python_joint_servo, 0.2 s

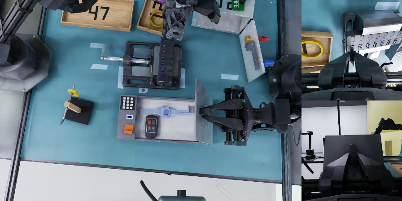R joints 45 14 61 -140 99 170, -153 -128 212, -3 94 34, 100 3 -1, 14. L joints 18 46 -38 -12 99 16, 114 -12 80, -29 23 -93, -96 -7 28, 7. Camera -250 14 790, 20 1 -98, 8 -100 1
right.servo_j([0.789, 0.251, 1.064, -2.436, 1.729, 2.964])
right.gripper.move(0.014)
left.servo_j([0.320, 0.802, -0.664, -0.215, 1.724, 0.277])
left.gripper.move(0.007)

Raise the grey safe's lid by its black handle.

right.gripper.move(0.008)
left.servo_j([0.301, 0.789, -0.639, -0.170, 1.684, 0.267])
left.gripper.move(0.000)
